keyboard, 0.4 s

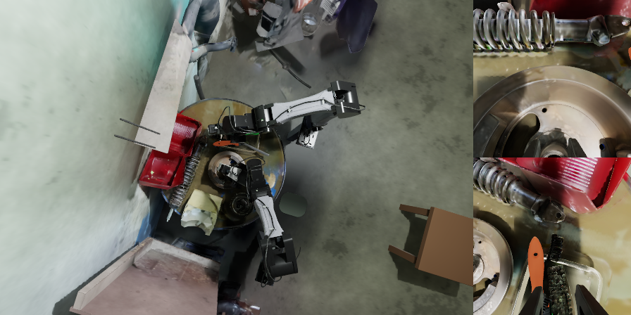R -45 1047 157, -55 83 -6, -11 0 99, 29. L -44 1134 13, -72 62 32, 40 -2 92, 25. Camera 1177, 0 100 6, 100 0 0

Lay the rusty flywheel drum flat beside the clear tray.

R> d2 f1 x1 L> d3 f7 w1 x25
